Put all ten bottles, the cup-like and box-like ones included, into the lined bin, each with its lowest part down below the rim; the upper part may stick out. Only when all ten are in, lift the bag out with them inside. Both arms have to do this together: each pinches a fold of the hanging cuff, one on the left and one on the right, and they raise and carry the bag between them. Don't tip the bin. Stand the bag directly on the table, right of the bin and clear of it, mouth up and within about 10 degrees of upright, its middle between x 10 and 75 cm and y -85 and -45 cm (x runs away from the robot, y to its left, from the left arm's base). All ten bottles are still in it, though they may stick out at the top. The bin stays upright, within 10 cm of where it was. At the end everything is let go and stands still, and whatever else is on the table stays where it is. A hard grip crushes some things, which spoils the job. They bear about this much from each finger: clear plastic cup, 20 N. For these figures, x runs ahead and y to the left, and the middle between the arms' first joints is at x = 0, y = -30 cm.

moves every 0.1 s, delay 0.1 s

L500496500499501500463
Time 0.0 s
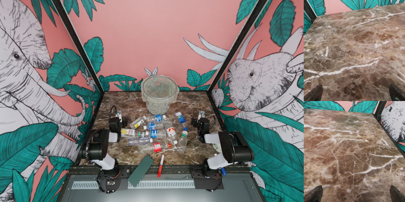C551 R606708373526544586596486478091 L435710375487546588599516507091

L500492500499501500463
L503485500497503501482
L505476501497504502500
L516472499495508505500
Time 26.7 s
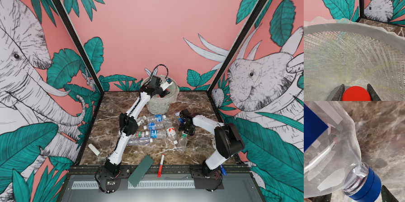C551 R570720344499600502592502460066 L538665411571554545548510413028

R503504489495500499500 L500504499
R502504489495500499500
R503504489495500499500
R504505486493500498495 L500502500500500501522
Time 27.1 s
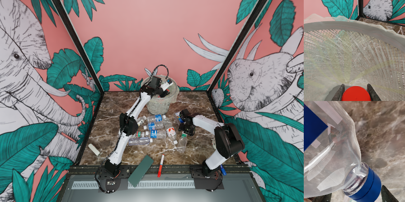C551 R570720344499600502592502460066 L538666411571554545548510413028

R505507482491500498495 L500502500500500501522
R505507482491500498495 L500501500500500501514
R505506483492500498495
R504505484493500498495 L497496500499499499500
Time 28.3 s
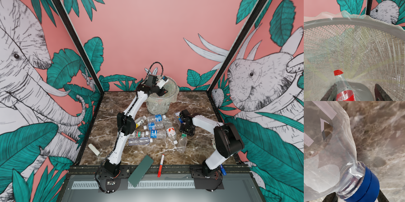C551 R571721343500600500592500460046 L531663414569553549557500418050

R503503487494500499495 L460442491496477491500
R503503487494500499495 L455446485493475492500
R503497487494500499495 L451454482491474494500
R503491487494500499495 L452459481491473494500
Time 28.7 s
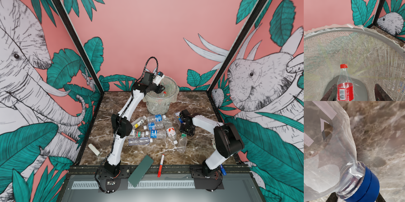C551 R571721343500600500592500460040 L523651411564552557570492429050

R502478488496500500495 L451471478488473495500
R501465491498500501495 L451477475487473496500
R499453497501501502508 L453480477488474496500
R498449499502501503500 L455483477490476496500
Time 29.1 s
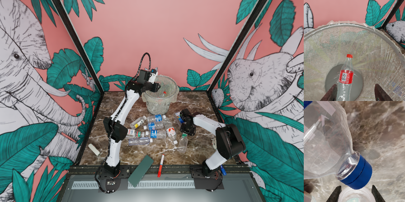C551 R571713343499600501592501460039 L511643403551557564584481450050

R499454496501502503500 L459487480491478497500
R498457497501503504500 L462489481492480497500
R497458499502504504500 L464490482493480497500
R496455505504505505500 L464492481492481497500
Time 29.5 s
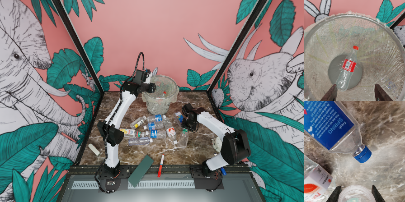C551 R569701345496600507591507459039 L504642398544562565590475464050

R497465502503504504500 L469491485495484498500
R496465504504504505500 L469491485495484498500
R495464506505505506500 L469496483494483498500
R493457512507506507500 L467498481493482498500
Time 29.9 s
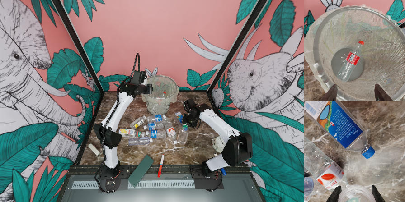C551 R568691349492599513589513457039 L499642393537566565593471477050

R495464509506505506500 L471496485495485498500
R494465509506505507500 L471496485496484498500
R494465510506505507500 L470499484495484498500
R492458515509505508500 L468502482494482498500
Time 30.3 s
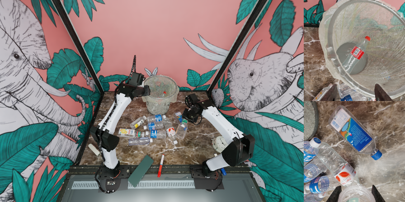C551 R565680355487597522587522455039 L494645389532570564594468489050

R493466512507504507500 L472498486496485499500
R493469512507505507500 L472499486496484499500
R493469514506505507500 L472502484495484499500
R491462520509506508500 L469506482493482499500
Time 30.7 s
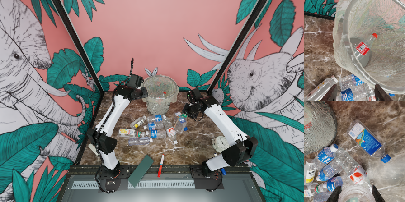C551 R563670360482593533583532455039 L490647385526574562594466501050

R492469517507505507500 L472502485495484499500
R492471516507505507500 L472502485495484499500
R491470519507505507500 L472505483495484499500
R489463523510505508500 L470508481493482499500
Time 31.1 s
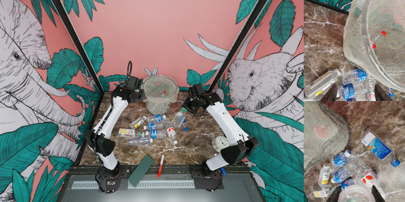C551 R561660366478588543579542454039 L485651381521578559592464513050

R491469518508504507500 L473505484495485499500
R491469518509504507500 L473505485495484499500
R490467522510504508500 L472507484494484500500
R488461527512505509500 L471510481493482500500
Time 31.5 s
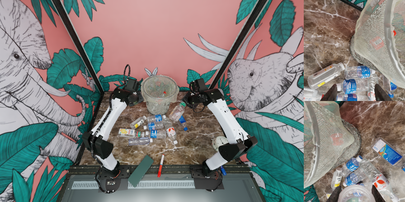C551 R558649373475582552573551455039 L480655377516582555589464527050

R489467523511504508500 L474506484495485500500
R489465524511504508500 L473508483495484500500
R488464525512505508500 L472508483494484500500
R485458530514505509500 L470511480493482500500
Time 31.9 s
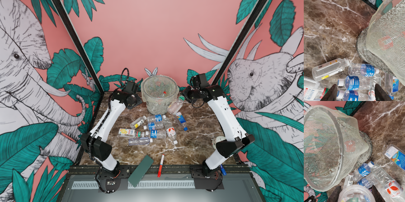C551 R556640380472574561567560457039 L476659373512585551585464539050

R488467522512504507500 L475507484495485501500
R488467525513505507500 L475509482494485501500
R488466529514506506500 L474510482494484501500
R485460537517507507500 L470513479492482500500
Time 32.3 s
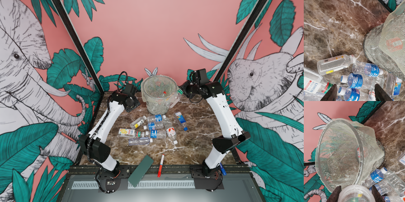C551 R553633386470568567562567460039 L473663370509588547580465549050

R489468529515505506500 L474509482494485501500
R489472531515506505500 L474509481493485501500
R488473535517507504500 L474512479492484501500
R484472540518507504500 L472514477491483501500
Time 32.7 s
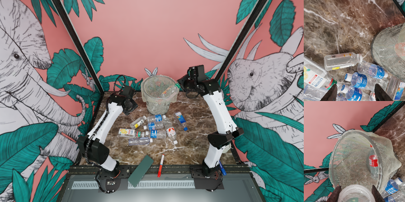C551 R549626396472557577557575466039 L468668366506591541572468561050

R481479543519507501500 L470518474490481500500
R481483545519507499500 L470520472489479499500
R486483535517506499500 L474515475491482500500
R485490533516505496500 L477514475491483500500
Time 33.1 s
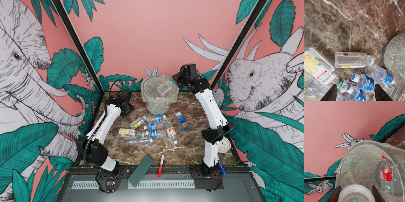C551 R543627406476550583557577471039 L462674361502594534563472573050

R484495530515504492500 L478514475491483499500
R481499530514504490500 L476516474490483499500
R478511529512503487500 L476517474489483499500
R479516526510503485500 L478517474489483499500
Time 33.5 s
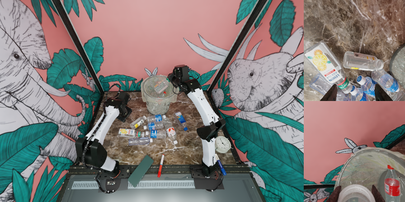C551 R537631415482545587562574475039 L457679357500596527551477583050

R481516523510503483500 L478517472489483499500
R488506517509503488500 L483511476491487500500
R489511515507502487500 L482512476491486500500
R490514513506502485500 L481515475490485500500
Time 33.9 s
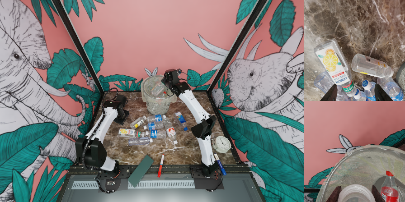C551 R531641420489545589573565476039 L453685353499598520540482590050

R489516512505502485500 L480518473489484500500
R489524509502502483500 L480520473488483499500
R492524506500502483500 L482520475489483499500
R497515504500502486500 L484518478490485499500
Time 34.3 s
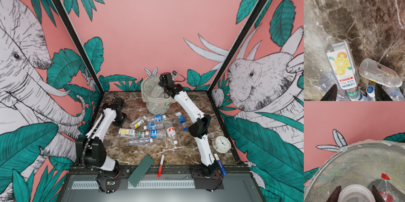C551 R528650423496546589581553476039 L449691349499599512528489595050

R500507501501502488500 L488517481491487500500
R502501499501502491500 L491515485492490500500
R502499498501502492500 L492516486492491501500
R501501498501501493500 L492515486492491501500
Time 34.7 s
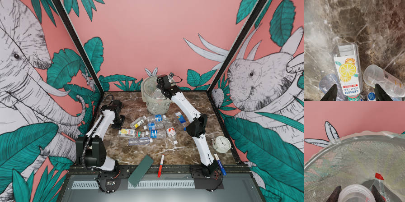C551 R528655423502549587586543474039 L447695346501600508519492598050

R500502499501501494500 L493514486492492501500
R499503500501501495500 L493513487493493501500
R499502500501501495500 L493513487493494502500
R499503499500501495500 L494514487492494502500
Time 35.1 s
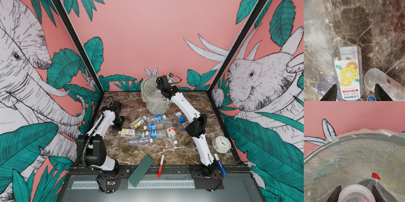C551 R528656422504549587588539474039 L446698346502600506515494599050

R499504499500501495500 L494513487492495502500
R499503500500501496500 L494509488493495502500
R498500500501501497500 L494506487494496502500
R498498501502501498500 L494505487494496502500
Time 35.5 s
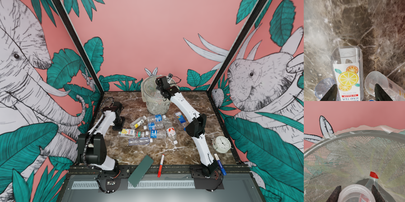C551 R528658422506550586589536473039 L446701346502600505513495599050

R498496500502501498500 L494505486493496502500
R499494501502501498500 L493504486493496502500
R499494501 L493504486493496502500
R499494501 L493504486493496502500
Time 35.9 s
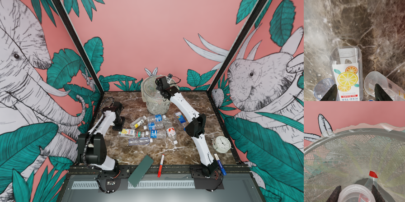C551 R528659422506551586589535473039 L446701346502600506513494599050

R499496500 L494504486493496502500
R499496500 L494504486493497502500
R499495500 L494504486493497502500
R499496500 L495503486493497502500
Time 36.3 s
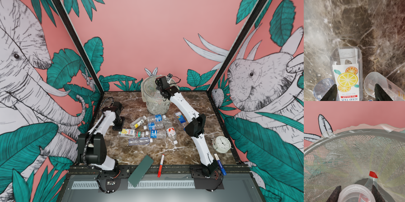C551 R528659422506551586589535472039 L446701346502600505512495599050

R499495500 L495503486493498502500
R499496500 L495503486493498502500
R499495500 L495503486494498502500
R499495500 L495503486494498502500
R499496500 L495503486494498502500
R499495500 L495503487494498502500
R499496500 L495502487494498502500
R499495500 L495502488495498502500
R499496500 L496502490495498502500
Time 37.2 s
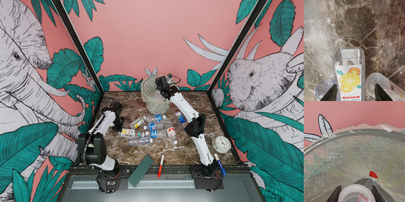C551 R528659422506551586589535472039 L446702345502600504512496599050

R499495500 L496502490495498502500
R499495500 L496501491496498502500
R499495500 L496501491496499502500
R499495500 L496501491496499502500
R499495500 L496501491496499502500
R499496500 L495504490495499502535
R499496501 L495507489495498503535
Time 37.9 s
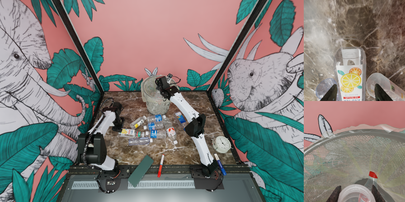C551 R528659422507551586590535472039 L446702345502600503511497599067

R499496501 L494508489494498503517
R499496501 L494509489494498503500
R499497501 L494509491495498503500
R499497501 L493509491495498503500
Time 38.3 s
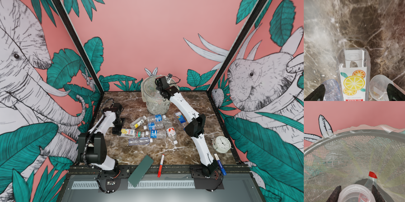C551 R528658422507550586590534472039 L446703343502600501511499599084

R501499501 L493510492496498504500
R502502501500502501500 L493510493496498504500
R502503501 L493509493496498504500
R504502500500503501500 L494509494497498503500
